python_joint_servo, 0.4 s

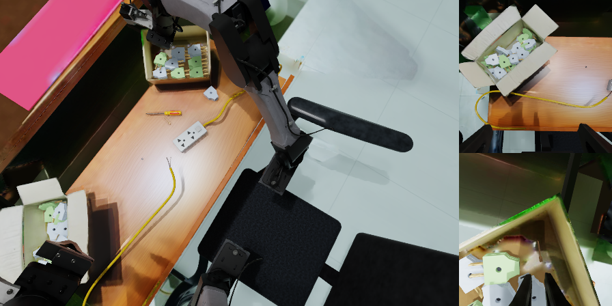R joints -14 130 113 -50 -2 -29, 522 -317 68, 37 -4 -93, 24 -96 14, 15. L joints 12 76 99 -84 7 11, 273 241 306, 48 -1 -88, -2 -100 0, 92. Camera 87 -2 698, 11 -17 -98, -86 -52 0
right.servo_j([-0.238, 2.276, 1.973, -0.873, -0.038, -0.501])
right.gripper.move(0.015)
left.servo_j([0.207, 1.318, 1.723, -1.468, 0.117, 0.196])
left.gripper.move(0.092)

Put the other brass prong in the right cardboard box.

right.servo_j([-0.116, 1.960, 1.696, -0.857, 0.049, -0.216])
right.gripper.move(0.021)
